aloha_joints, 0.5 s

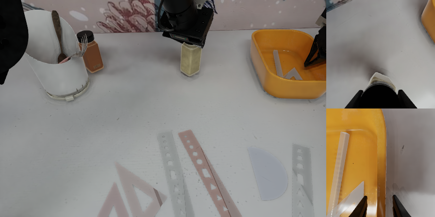R joints -13 123 92 -39 -13 -6, 483 -371 34, 37 16 -92, -5 -98 -19, 36. L joints -37 136 123 -43 -4 -6, 487 -45 103, 49 -29 -82, -50 -87 0, 45. Camera 8 18 360, 70 2 -71, 0 -100 -3
[-0.651, 2.372, 2.154, -0.746, -0.066, -0.108, 0.51, -0.219, 2.142, 1.613, -0.687, -0.226, -0.100, 0.41]

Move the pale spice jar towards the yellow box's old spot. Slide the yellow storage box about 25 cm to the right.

[-0.651, 2.356, 2.072, -0.678, -0.059, -0.112, 0.00, -0.219, 2.142, 1.613, -0.687, -0.226, -0.100, 0.42]
